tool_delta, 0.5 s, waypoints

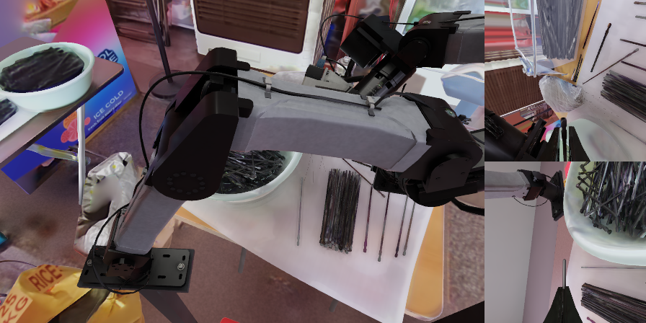R 139 393 368, -71 53 -47, 15 77 62, 2. L 247 392 342, 18 58 79, -13 81 -57, 11. Camera 574, -2 78 63, 100 3 0

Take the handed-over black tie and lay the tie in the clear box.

R498508478495501498498 L500504486500499500515
